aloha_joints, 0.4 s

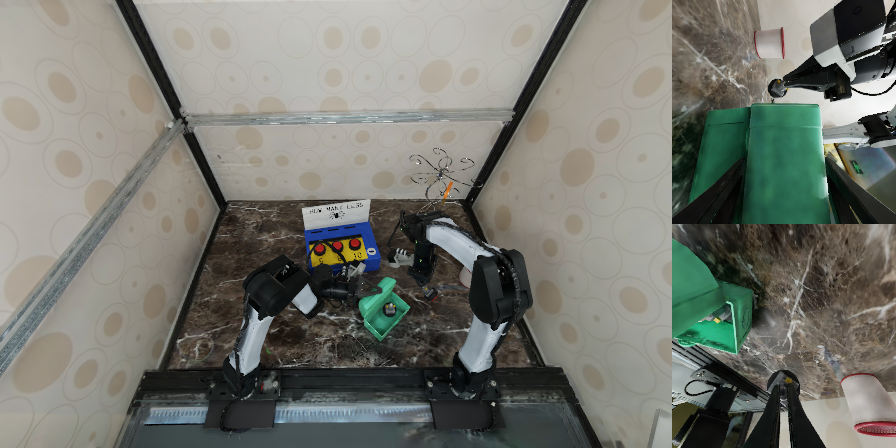R joints 17 104 82 -81 3 -40, 269 -229 113, -21 -12 -97, 83 -55 -12, 7. L joints -41 124 41 78 56 -84, 230 -80 105, -13 -99 -5, -6 -4 100, 76. Camera -135 40 883, 65 1 -76, 0 -100 -1
[-0.718, 2.160, 0.722, 1.366, 0.982, -1.466, 0.82, 0.299, 1.818, 1.426, -1.408, 0.051, -0.691, 0.08]

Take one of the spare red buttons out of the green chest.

[-0.718, 2.160, 0.722, 1.366, 0.982, -1.466, 0.71, 0.278, 2.068, 1.551, -1.516, 0.260, -0.475, 0.00]
